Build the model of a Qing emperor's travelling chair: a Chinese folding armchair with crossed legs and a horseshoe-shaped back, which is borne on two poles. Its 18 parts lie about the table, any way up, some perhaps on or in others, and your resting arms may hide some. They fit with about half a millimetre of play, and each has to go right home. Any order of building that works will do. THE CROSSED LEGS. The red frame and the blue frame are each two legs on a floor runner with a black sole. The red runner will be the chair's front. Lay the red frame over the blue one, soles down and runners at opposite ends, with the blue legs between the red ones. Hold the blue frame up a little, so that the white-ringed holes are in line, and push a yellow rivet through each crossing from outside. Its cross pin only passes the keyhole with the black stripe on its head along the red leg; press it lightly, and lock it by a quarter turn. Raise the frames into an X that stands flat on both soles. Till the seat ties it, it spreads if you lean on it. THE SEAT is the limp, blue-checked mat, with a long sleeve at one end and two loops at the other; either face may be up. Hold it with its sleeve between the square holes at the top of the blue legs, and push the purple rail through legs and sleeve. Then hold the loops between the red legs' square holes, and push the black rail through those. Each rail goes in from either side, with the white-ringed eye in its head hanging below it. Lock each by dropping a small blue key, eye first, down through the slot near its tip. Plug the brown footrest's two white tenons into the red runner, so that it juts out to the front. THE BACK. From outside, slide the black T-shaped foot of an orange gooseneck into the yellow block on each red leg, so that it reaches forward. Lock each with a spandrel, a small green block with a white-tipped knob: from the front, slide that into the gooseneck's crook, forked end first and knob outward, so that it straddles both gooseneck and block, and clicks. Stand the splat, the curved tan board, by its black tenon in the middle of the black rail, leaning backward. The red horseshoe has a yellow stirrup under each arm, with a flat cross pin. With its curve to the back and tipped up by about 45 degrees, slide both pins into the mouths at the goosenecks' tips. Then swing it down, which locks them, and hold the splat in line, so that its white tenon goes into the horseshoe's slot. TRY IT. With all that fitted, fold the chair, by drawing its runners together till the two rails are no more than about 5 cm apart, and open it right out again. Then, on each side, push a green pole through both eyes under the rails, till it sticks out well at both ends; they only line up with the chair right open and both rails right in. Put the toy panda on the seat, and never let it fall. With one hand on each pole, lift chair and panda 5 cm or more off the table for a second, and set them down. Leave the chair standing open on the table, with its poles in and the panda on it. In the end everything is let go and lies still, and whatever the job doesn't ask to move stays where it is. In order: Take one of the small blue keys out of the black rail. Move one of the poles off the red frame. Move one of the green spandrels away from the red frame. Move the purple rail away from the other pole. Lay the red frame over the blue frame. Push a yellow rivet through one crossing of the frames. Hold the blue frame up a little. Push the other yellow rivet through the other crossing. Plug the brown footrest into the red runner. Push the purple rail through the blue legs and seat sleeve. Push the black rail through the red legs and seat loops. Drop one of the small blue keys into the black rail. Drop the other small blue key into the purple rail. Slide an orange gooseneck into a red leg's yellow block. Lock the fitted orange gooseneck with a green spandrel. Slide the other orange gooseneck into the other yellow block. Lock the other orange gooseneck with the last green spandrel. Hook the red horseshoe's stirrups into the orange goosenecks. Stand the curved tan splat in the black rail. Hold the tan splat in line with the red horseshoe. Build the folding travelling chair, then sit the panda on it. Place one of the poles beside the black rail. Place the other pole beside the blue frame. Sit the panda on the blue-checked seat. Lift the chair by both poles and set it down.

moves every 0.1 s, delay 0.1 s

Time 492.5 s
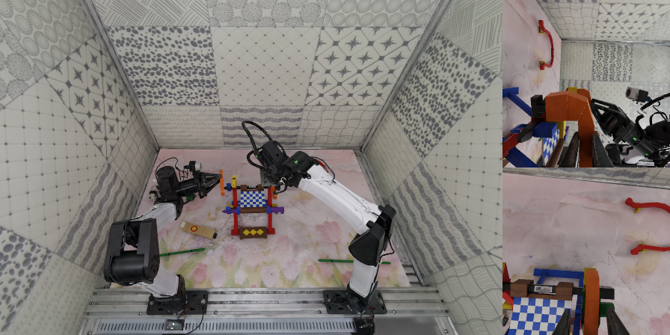C551 R519657369493580560599501511034 L471660371592504538503400504013

R504498509506507500500 L511500490504509499490
R504499507505505499500 L512504493502507499490
R503500506504503499500 L513507494500506499490
R503500506504503499500 L514508494500506499490
